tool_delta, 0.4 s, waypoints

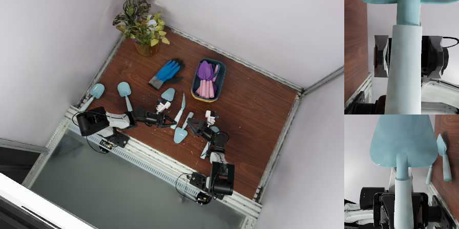R 93 1293 263, -81 0 59, 0 100 -1, 54. L 13 1299 255, 98 2 -20, 2 -100 1, 24. Camera 1482, 0 97 23, 100 0 0

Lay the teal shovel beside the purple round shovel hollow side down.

R500499561499501500501 L501501501500500500493
